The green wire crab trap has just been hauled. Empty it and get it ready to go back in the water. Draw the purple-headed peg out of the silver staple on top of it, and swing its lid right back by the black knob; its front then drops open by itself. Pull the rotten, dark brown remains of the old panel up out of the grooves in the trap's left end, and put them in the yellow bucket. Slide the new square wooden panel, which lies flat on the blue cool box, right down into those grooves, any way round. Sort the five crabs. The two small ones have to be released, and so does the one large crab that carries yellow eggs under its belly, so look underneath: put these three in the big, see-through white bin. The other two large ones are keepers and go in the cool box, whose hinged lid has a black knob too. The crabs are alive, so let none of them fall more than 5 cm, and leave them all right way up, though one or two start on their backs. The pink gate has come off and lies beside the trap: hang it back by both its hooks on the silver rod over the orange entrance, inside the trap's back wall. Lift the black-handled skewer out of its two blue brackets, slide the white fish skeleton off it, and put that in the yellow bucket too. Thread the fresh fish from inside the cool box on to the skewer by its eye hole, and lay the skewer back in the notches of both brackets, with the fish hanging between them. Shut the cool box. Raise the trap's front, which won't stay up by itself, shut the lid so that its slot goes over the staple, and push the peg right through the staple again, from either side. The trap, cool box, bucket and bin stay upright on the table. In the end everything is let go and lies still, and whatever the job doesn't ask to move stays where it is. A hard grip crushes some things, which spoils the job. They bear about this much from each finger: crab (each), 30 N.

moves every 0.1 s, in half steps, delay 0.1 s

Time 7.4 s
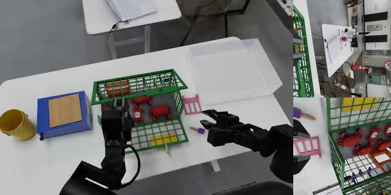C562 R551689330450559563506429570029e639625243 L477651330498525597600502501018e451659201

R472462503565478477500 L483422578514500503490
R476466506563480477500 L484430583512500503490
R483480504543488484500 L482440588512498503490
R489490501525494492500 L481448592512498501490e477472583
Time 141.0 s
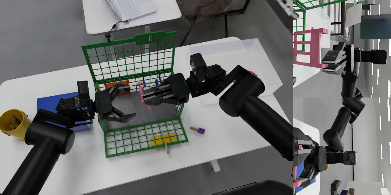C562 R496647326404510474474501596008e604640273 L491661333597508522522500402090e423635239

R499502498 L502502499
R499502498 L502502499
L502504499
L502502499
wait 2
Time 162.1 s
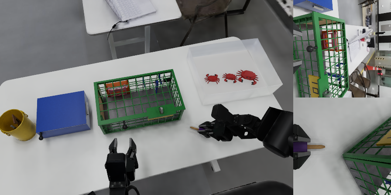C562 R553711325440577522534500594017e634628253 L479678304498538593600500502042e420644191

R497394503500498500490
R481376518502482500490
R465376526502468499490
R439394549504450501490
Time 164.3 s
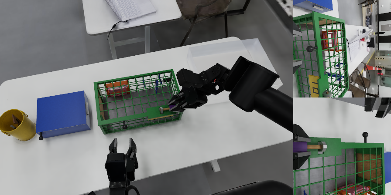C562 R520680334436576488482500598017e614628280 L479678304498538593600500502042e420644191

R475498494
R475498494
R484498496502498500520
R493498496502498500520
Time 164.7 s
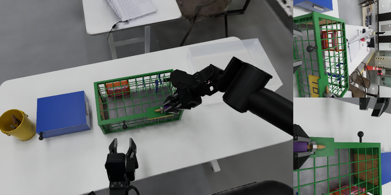C562 R515680333436576488482500598018e612629281 L479678304498538593600500502042e420644191

R499498498500498500517
R499500498500500500505
hold
hold
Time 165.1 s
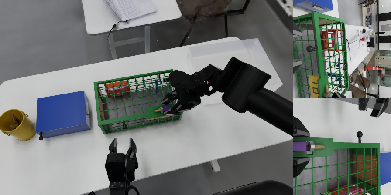C562 R515679333436576488481500598035e612628281 L479678304498538593600500502042e420644191

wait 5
R514484503
R525468506
R552438515
R569414519
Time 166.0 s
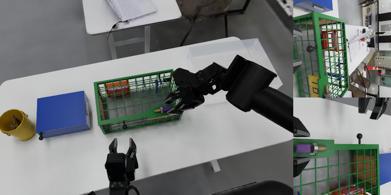C562 R519675333436576487481501598035e614626280 L479678304498538593600500502042e420644191

R561424521
R539446516
R517474504
R505490505
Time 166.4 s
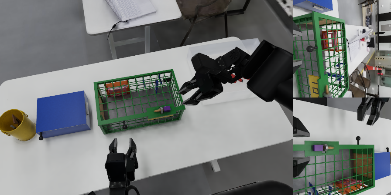C562 R529663336436576488481500598035e621620280 L479678304498538593600500502042e420644191

hold
hold
hold
hold
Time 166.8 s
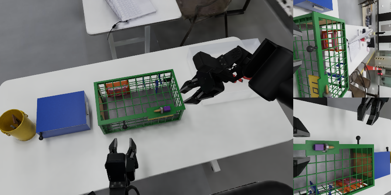C562 R529662336436576488481500598035e622620280 L479678304498538593600500502042e420644191

hold
hold
hold
hold
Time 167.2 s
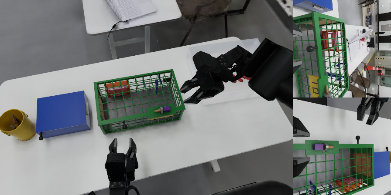C562 R529662336436576488481500598035e622620280 L479678304498538593600500502042e420644191

hold
hold
hold
hold
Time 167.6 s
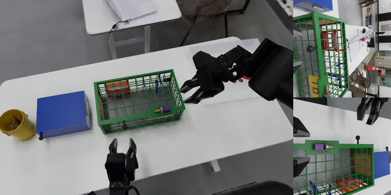C562 R529662336436576488481500598035e622620280 L479678304498538593600500502042e420644191

done
